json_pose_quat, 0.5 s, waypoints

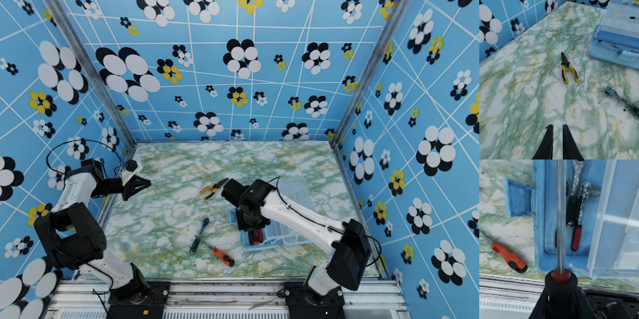R 186 -90 169, 11 -2 -99, 19 -98 4, 24. L 342 314 195, 42 -75 -51, -86 -50 2, 11. Camera -114 -53 901, 63 1 -77, 1 -100 -1
{"right": {"position": [0.186, -0.090, 0.169], "rotation": [0.014, 0.994, 0.097, 0.054], "gripper": 0.024}, "left": {"position": [0.342, 0.314, 0.195], "rotation": [0.252, 0.757, -0.430, 0.424], "gripper": 0.011}}

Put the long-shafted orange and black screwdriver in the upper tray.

{"right": {"position": [0.263, -0.279, 0.183], "rotation": [-0.004, 0.994, 0.088, 0.064], "gripper": 0.000}, "left": {"rotation": [0.252, 0.757, -0.429, 0.423]}}
